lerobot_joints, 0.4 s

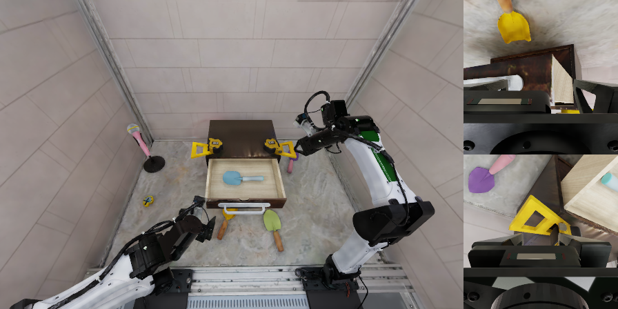R joints 4 103 115 -73 -14 -22, 417 -230 297, 45 28 -85, -51 86 1, 47. L joints -56 35 30 -36 -27 -22, 187 161 174, 74 -31 -59, 39 92 0, 85. Camera -51 60 811, 64 -1 -77, -1 -100 0
{"right_j1.pos": 4.4, "right_j2.pos": 102.8, "right_j3.pos": 115.4, "right_j4.pos": -73.2, "right_j5.pos": -14.1, "right_j6.pos": -22.4, "right_grip.pos": 51, "left_j1.pos": -55.9, "left_j2.pos": 35.3, "left_j3.pos": 29.6, "left_j4.pos": -36.2, "left_j5.pos": -26.7, "left_j6.pos": -21.6, "left_grip.pos": 91}

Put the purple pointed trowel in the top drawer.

{"right_j1.pos": -0.3, "right_j2.pos": 107.4, "right_j3.pos": 116.8, "right_j4.pos": -70.0, "right_j5.pos": -12.0, "right_j6.pos": -12.9, "right_grip.pos": 52, "left_j1.pos": -55.9, "left_j2.pos": 35.3, "left_j3.pos": 29.6, "left_j4.pos": -36.2, "left_j5.pos": -26.7, "left_j6.pos": -21.6, "left_grip.pos": 93}
